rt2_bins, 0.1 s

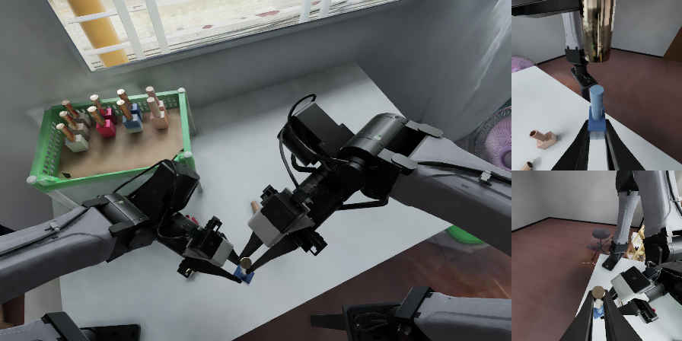R 96 -9 260, -57 76 -31, 80 60 1, 14. L 101 10 144, -52 -81 -28, -84 54 0, 20. Camera 32 -2 622, 48 -6 -87, -7 -100 3

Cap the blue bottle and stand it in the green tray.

0 128 128 126 128 128 128 255 128 128 128 128 128 128 255
